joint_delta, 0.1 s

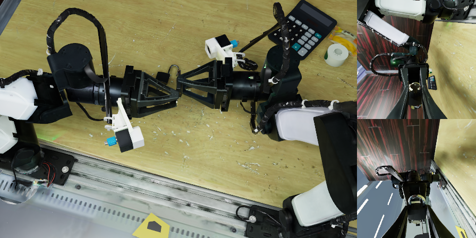R joints 30 85 26 60 -73 93, 178 -14 199, -23 97 -1, -3 -2 -100, 32. L joints -52 59 15 42 29 91, 139 2 203, 16 -99 -5, -2 5 -100, 20. Camera -207 -111 854, 42 12 -90, 27 -96 0

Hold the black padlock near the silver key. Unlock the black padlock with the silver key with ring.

R500500500500501500468 L508500502504493505480
